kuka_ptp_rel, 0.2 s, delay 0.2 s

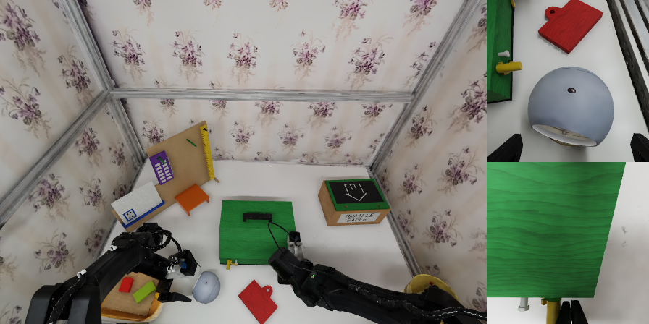R joints 51 83 38 -21 27 45, 247 -120 57, 59 1 -80, 2 -100 -1, 0. L joints 2 79 39 -60 47 103, 167 188 87, -10 -73 -68, -99 13 1, 91. Camera -55 17 851, 69 4 -72, 5 -100 -1

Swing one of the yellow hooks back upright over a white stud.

R: PTP_REL {A1 0.78, A2 0.89, A3 1.03, A4 -0.51, A5 0.39, A6 0.78}
L: PTP_REL {A1 -1.29, A2 -0.30, A3 -1.17, A4 2.44, A5 0.07, A6 -2.67}
L: GRIP(91.4)
